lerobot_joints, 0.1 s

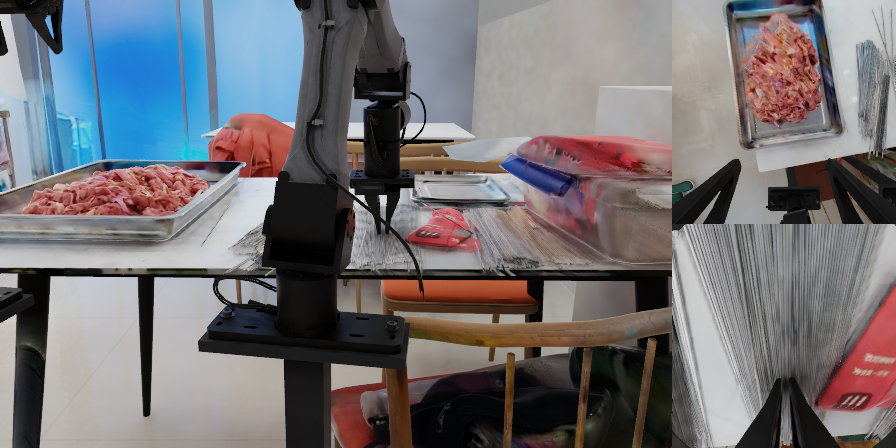R joints -7 112 76 -50 2 -10, 365 -274 20, 6 -3 -100, 6 -100 3, 9. L joints 12 77 100 -85 7 11, 278 268 305, 47 -2 -88, -2 -100 1, 92. Camera -524 -353 262, 95 17 -26, 18 -98 0
{"right_j1.pos": -6.8, "right_j2.pos": 111.7, "right_j3.pos": 76.3, "right_j4.pos": -50.5, "right_j5.pos": 1.9, "right_j6.pos": -10.4, "right_grip.pos": 10, "left_j1.pos": 11.6, "left_j2.pos": 77.1, "left_j3.pos": 99.9, "left_j4.pos": -84.6, "left_j5.pos": 7.4, "left_j6.pos": 11.2, "left_grip.pos": 100}

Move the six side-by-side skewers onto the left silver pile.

{"right_j1.pos": -5.3, "right_j2.pos": 112.0, "right_j3.pos": 82.7, "right_j4.pos": -56.8, "right_j5.pos": 2.0, "right_j6.pos": -8.8, "right_grip.pos": 0, "left_j1.pos": 11.6, "left_j2.pos": 77.1, "left_j3.pos": 99.9, "left_j4.pos": -84.6, "left_j5.pos": 7.4, "left_j6.pos": 11.2, "left_grip.pos": 100}
